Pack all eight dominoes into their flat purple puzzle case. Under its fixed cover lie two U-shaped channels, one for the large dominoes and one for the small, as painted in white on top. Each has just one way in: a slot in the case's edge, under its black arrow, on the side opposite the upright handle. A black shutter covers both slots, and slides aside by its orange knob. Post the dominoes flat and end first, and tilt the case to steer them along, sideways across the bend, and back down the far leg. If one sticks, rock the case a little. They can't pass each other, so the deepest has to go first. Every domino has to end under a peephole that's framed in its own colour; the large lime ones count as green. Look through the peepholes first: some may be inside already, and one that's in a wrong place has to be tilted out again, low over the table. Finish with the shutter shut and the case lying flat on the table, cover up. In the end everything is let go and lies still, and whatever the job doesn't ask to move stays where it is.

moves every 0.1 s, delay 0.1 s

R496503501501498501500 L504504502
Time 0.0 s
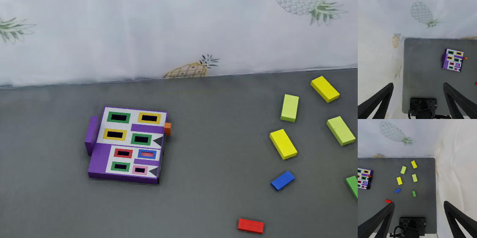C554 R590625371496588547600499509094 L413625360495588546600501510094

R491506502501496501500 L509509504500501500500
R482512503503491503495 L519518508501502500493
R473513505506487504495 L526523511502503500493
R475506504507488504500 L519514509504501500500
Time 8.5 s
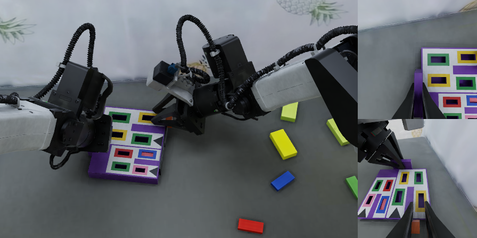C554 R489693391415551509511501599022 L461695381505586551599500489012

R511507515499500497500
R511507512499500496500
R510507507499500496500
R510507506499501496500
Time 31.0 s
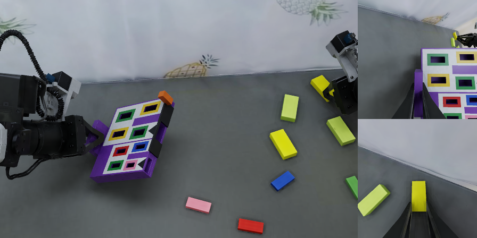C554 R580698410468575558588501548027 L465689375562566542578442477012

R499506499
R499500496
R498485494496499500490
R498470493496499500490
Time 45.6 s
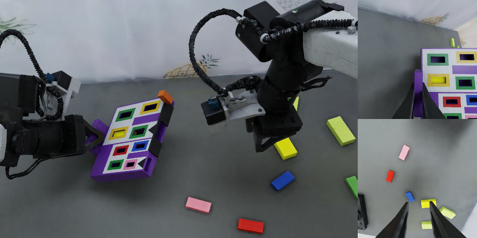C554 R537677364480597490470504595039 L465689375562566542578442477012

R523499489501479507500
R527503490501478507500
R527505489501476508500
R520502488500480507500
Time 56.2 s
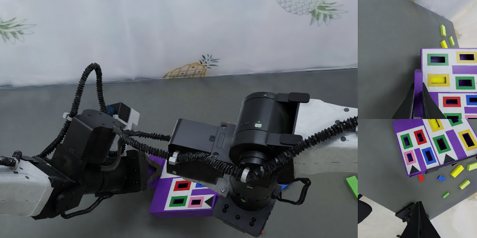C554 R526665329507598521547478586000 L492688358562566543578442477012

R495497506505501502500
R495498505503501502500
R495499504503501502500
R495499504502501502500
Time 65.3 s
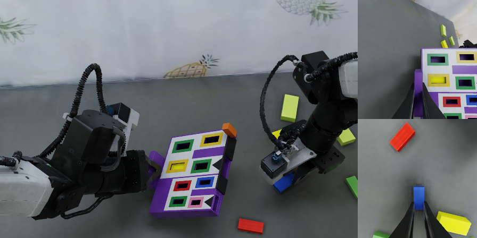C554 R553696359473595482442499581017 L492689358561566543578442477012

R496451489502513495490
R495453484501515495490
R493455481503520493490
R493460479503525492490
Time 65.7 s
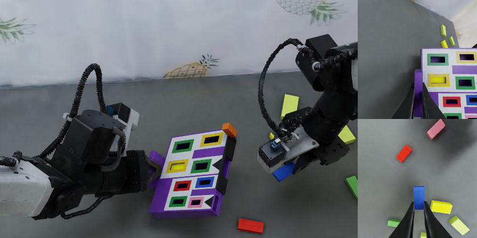C554 R550684356472595488451497587017 L492689358561566543578442477012

R492465477504528491490
R494471476504531491490
R496478476504533490490
R498483476503534490490
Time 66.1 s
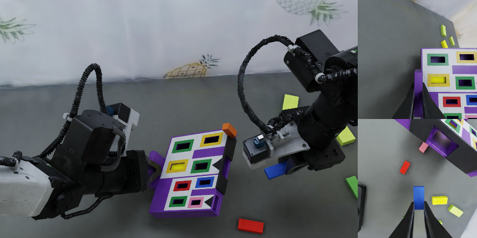C554 R544674348475597499473494596017 L492689358561566543578442477012

R499485477504535490490
R499485479506536490490
R499485480507536490490
R500484482508537491490
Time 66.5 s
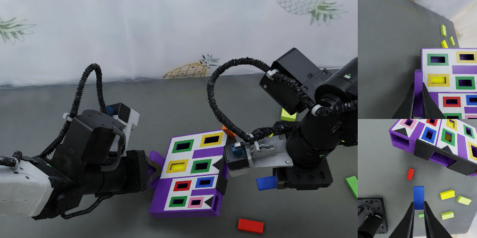C554 R540672339484599506497494600018 L492689358561566543578442477012

R500481485510538492490
R498477488512538493490
R494474492514536495490
R492475494514535495490
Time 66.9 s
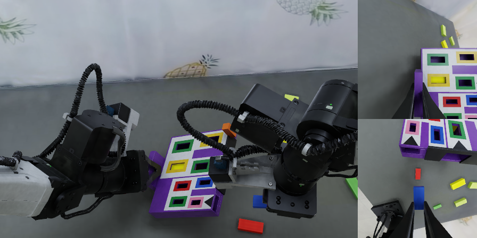C554 R537669331493599512520489597018 L492689358561566543578442477012

R488481497512532495490
R486484501511527496490
R488486504511522497490
R489487508510515499490
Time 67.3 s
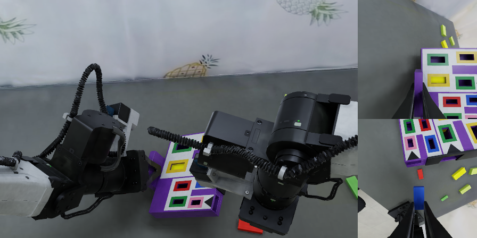C554 R531667328503599517540484590018 L492689358561566543578442477012

R490488509509510500490
R490489510509507500490
R490489510508505500490
R490489509508504500490
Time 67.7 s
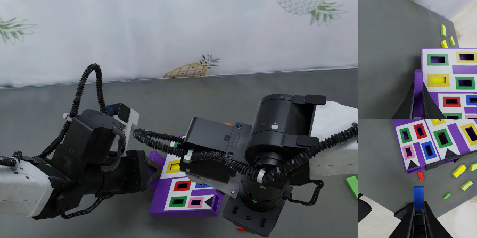C554 R528667328505598517546482587018 L492689358561566543578442477012

R493489509508503500490
R493489509508502501490
R492489509508502501490
R491489509508502501490
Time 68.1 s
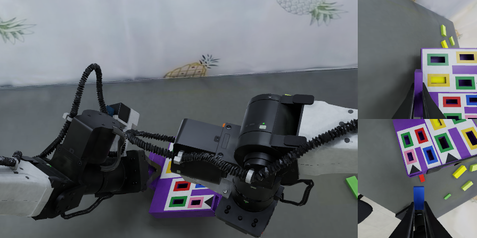C554 R526667328506598517547482587018 L492689358561566543578442477012

R492489509508502501490
R495489509508502501490
R496488509508502501490
R496488509508502501490
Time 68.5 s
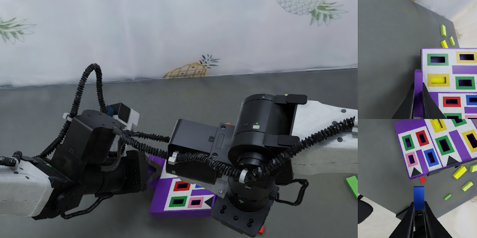C554 R525667328506598517547482587018 L492689358561566543578442477012

R496488509508502501490
R497489508508502501490
R497489508508502501490
R499491507507501500490
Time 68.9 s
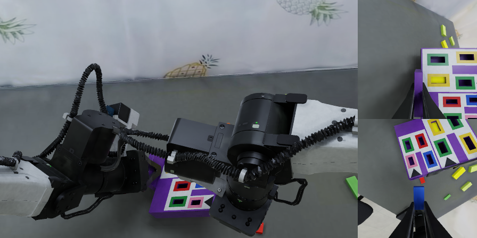C554 R525667328505598519547481586018 L492689358561566543578442477012

R500492507506501500490
R500492507506501500490
R500492506506501500490
R500492506506501500490
R500492506506501500490
R500492506505501500490
R500492506505501500490
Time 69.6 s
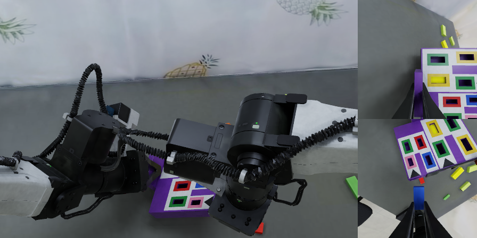C554 R525666329505598520548480586018 L492689358561566543578442477012

R500493505505501500490
R501495504504501500490
R501495504504501500490
R501496503503500500490
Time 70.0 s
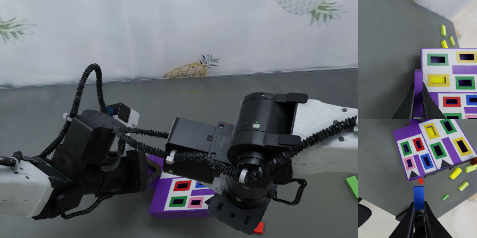C554 R524666329505598522548479585018 L492689358561566543578442477012

R501496503503500500490
R501496503503500500490
R501496503503500500490
R501496503503500500490
R501496503
R500496502
R500496501
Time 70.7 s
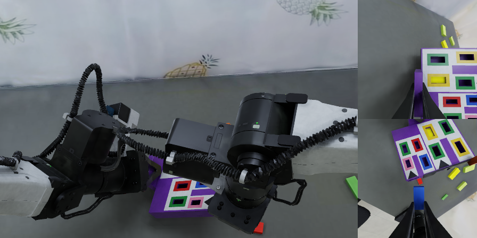C554 R524665330505597523548477585018 L492689358561566543578442477012

R500496501
R500497501
R500497501
R497500501500500500490
R493502502500500499490
R493507502499500496490
R495512501499500494490
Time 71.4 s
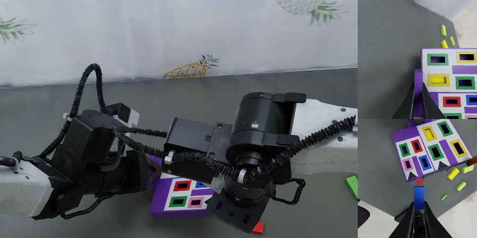C554 R523666330506597523547477585018 L492689358561566543578442477012

R498515500498500493490
R500515500498500493490
R500514500499501495490
R499513499499501497490
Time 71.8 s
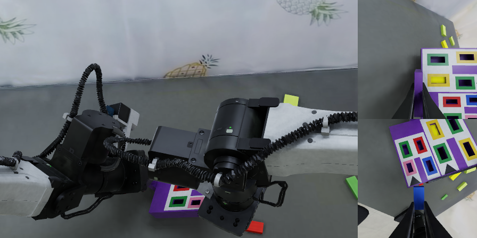C554 R523670330513597521545475586018 L492689358561566543578442477012

R499511495500501503490
R498512492501500507490
R498512490500501507490
R498509489498502507490 L502497500
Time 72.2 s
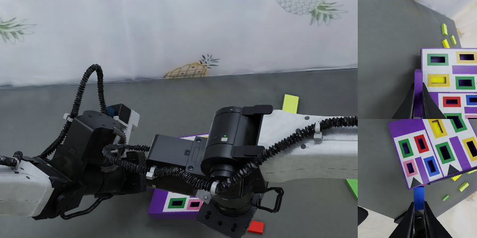C554 R522672329510597523546475585018 L491690357560567542579444476012

R497506490494503500490 L502496501
R496505491491504494490 L502496501
R494504491487503489490 L502496501
R495503492484503484490 L502496501
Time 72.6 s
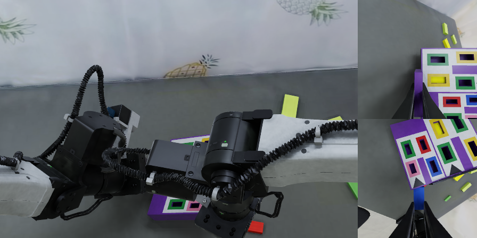C554 R521672328518596520546474585018 L491690357560568543579444477012

R496502496483496489490 L502495501
R495502498481490496490 L502495502
R497502500482487501490 L502495502
R498501501483487501490 L502495502
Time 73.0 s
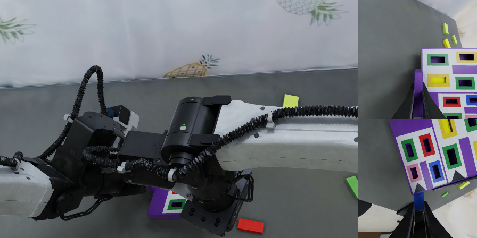C554 R520672330523597510539481590018 L491690357560567543579443478012

R497502500486488501490 L502495501
R497503501487489501490 L502496501
R498503502488490501490 L502497500
R498502502490492501490 L502497500
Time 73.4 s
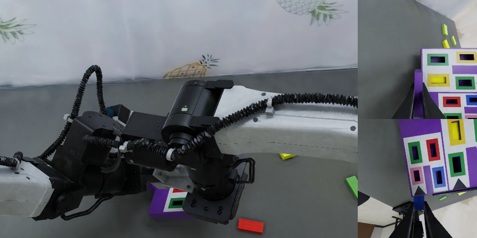C554 R519672332522597506532487594018 L491689358561567543579443478012

R498502501491493501490 L501497500
R499502500492494500490 L501497500
R499502500493496500490 L501498500
R499502499494498500490 L501498500
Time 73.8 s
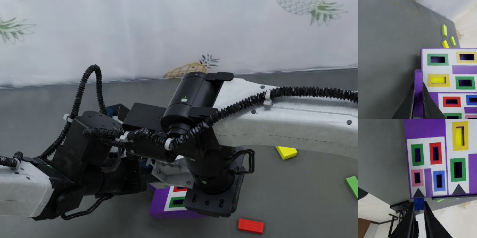C554 R519672333522597503526491596018 L491689358561567543579442478012

R499502499494499501490 L501498500
R499502498495499501490 L501498500
R499502498495499501490 L501498500
R499502498495500501490 L501498500
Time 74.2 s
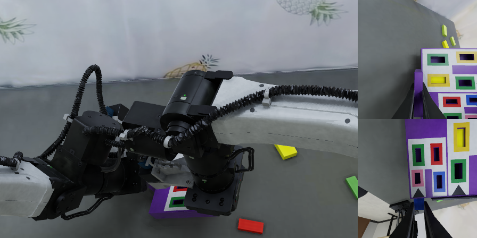C554 R519672333522598503525492596018 L491689358561567543579442478012

R499502498495500501490 L501498499
R499502498495500501490 L501498499
R499502498495500501490 L501498499
R499502498495500501490 L501498500
R499502498496500500490 L501498500
R499502498497500500490 L501498500
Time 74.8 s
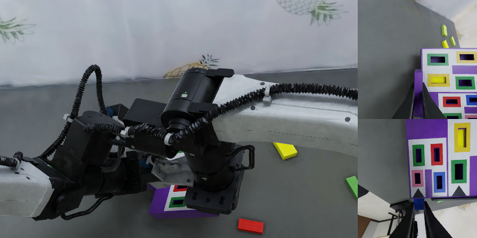C554 R519672333521598500526494596018 L491689358561567543579442478012

R500502498 L501498500
R501501498
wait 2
L500498500
hold
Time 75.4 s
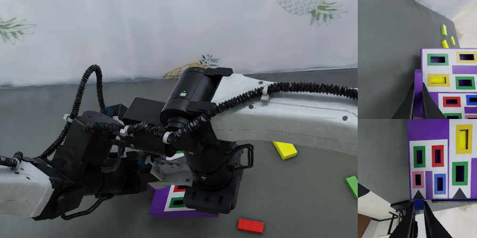C554 R518672333521598499526495597018 L492689358561566543578442478012

hold
hold
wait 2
R501501500500500499514
R501501501500500499513
